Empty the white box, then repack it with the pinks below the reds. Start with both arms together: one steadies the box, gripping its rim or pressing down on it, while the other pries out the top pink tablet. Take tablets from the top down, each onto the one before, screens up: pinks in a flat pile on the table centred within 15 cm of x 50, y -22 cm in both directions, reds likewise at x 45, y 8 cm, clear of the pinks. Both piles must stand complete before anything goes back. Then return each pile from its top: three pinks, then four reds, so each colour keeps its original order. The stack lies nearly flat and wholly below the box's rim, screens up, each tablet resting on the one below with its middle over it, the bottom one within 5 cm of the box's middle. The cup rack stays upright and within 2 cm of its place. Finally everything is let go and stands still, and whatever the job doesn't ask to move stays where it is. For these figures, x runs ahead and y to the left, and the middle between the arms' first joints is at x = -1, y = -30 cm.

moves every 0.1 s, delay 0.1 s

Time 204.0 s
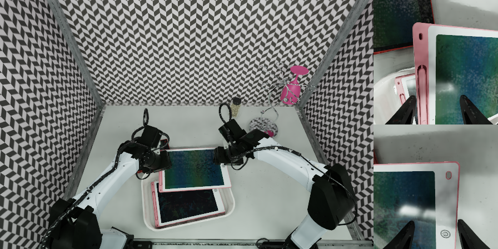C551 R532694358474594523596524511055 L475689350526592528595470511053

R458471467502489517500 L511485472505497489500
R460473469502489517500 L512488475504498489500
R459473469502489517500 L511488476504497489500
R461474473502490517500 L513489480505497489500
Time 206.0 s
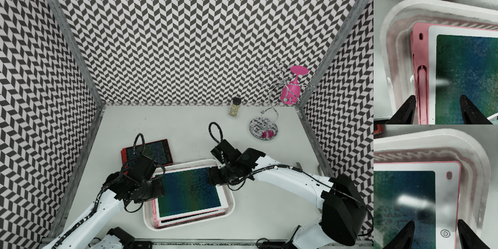C551 R526698340471594517594526520055 L470693327522593529593471521053

R471473494502494516500 L517488509508501489500
R471474494502494516500 L517488509507501489500
R471473494502494516500 L517488510507501489500
R471473494502494516500 L517488510507501489500
R471474494502494516500 L517488510507501489500
R471473494502494516500 L517488510507501489500
R471473494502494516500 L517488510507501489500
R471474494502494516500 L517488510507501489500
R471473494502494516500 L517488510507501490500
R471473494502494516500 L517488510507501490500
R471473494502494516500 L516489510506501491500
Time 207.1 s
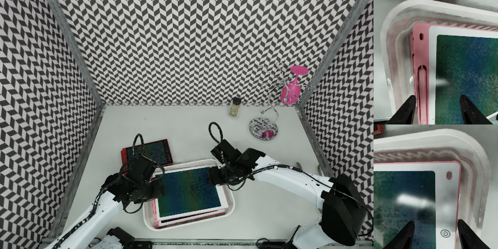C551 R526698340471594517595526520055 L470693327523592530593470521053

R471473494502494516500 L516490509506502491500
R471473494502494516500 L516490509505502492500
R471473494502494516500 L516490509505502492500
R471473494502494516500 L516490509505502492500
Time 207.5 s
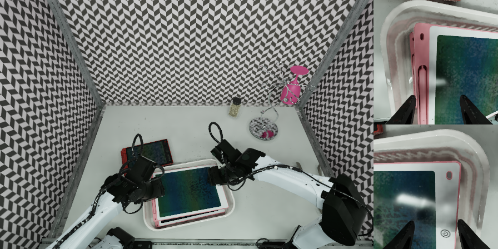C551 R526698341471594517595525520055 L470692327524592531593469521053

R471473494502494516500 L516490509505502492500
R469479495502494514500 L516495510504502493500
R468484496501493513500 L516500511503502495500
R466497497501492509500 L516513512501501497500
R463510498500491507500 L516524512500501500500
R460520498501491505500 L515531514500500502500
R457522500502491506500 L514533516502499503500
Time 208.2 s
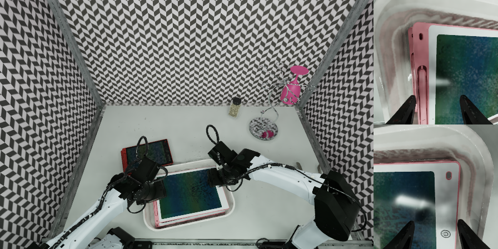C551 R527704341478596515596519520055 L471700326521595525594474522053

R459517501504492507500 L513526519505498502500
R461513501505493509500 L512521520508498501500
R469506501505494507500 L507513519508498502500
R477505500504495504500 L503510515506498504500
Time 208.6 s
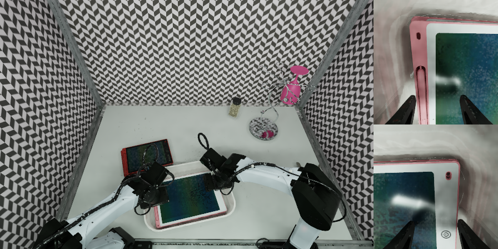C551 R525714341486598516597510522055 L470711326511597520596484524053

R487501499503496500500 L495504509504498508500
R497500500502497496500 L486501503502498511500
R502488500501498494500 L481488501501498512500
R506476499501498493500 L477477498499498514500
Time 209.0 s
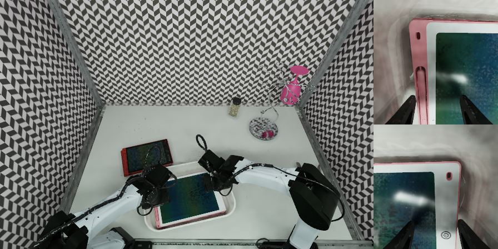C551 R525715342488598519597507523055 L470714326507598520596488524053

R505458500501498494500 L476460499500498513500
R503443501501498497500 L472451498500498513500
R494440507503498500500 L462454502501497512500
R488443512504498503500 L454461506501497513500
